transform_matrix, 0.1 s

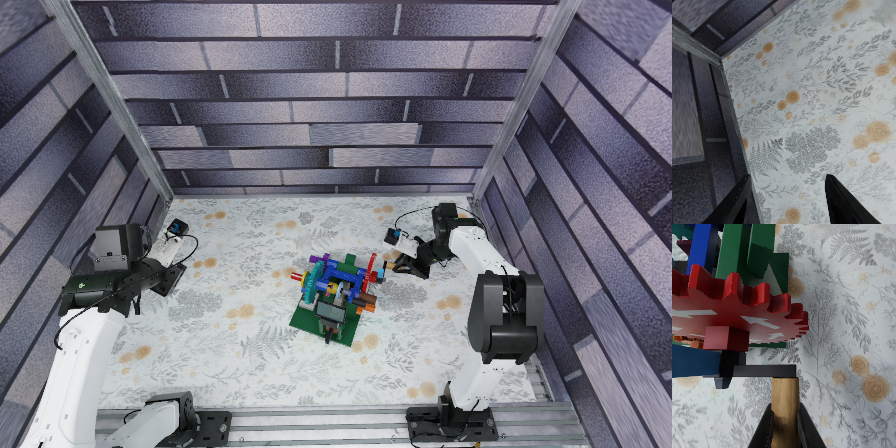R 356 -216 134, 14 59 -79, 95 -30 -6, 17. L 285 335 272, 67 7 -74, -35 -85 -40, 56. Camera -115 -36 903, 63 -1 -78, -2 -100 0
right matrix: 0.275 0.951 0.143 0.356 0.748 -0.305 0.590 -0.216 0.604 -0.056 -0.795 0.134; gripper: 0.017
left matrix: 0.658 -0.349 0.667 0.285 -0.522 -0.850 0.071 0.335 0.542 -0.395 -0.742 0.272; gripper: 0.056

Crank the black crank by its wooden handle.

right matrix: 0.269 0.953 0.140 0.345 0.755 -0.299 0.583 -0.215 0.598 -0.051 -0.800 0.158; gripper: 0.000
left matrix: 0.660 -0.350 0.665 0.285 -0.521 -0.850 0.070 0.335 0.542 -0.393 -0.743 0.272; gripper: 0.055
